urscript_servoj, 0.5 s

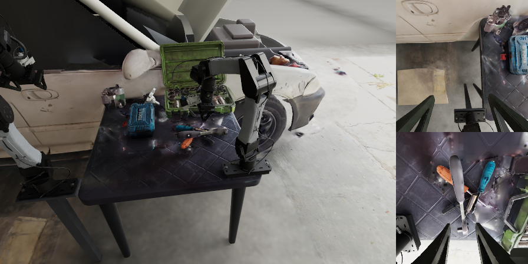R joints 28 89 69 -67 -7 -64, 237 -243 128, -1 13 -99, 100 3 -1, 45. L joints 12 78 98 -85 6 12, 273 431 310, 43 -1 -90, -2 -100 0, 92. Camera -593 -101 730, 76 -11 -64, -14 -99 0
servoj([0.4894, 1.5570, 1.2090, -1.1745, -0.1173, -1.1123]) # right
rq_move(131) # right
servoj([0.2102, 1.3534, 1.7026, -1.4820, 0.1018, 0.2113]) # left
rq_move(0) # left

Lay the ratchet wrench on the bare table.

servoj([0.5204, 1.5944, 1.1249, -1.0766, -0.0959, -1.1826]) # right
rq_move(130) # right
